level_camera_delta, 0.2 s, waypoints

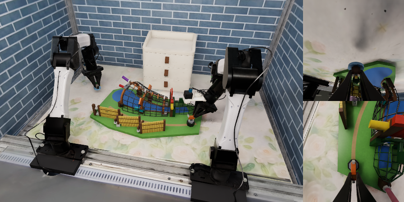R 201 628 708, -49 87 -7, -12 1 99, 10. L -300 635 962, 15 97 -20, 79 0 61, 19. Camera 704, 0 62 79, 100 0 0

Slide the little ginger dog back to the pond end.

R490500499501505499490 L500500500500501500481
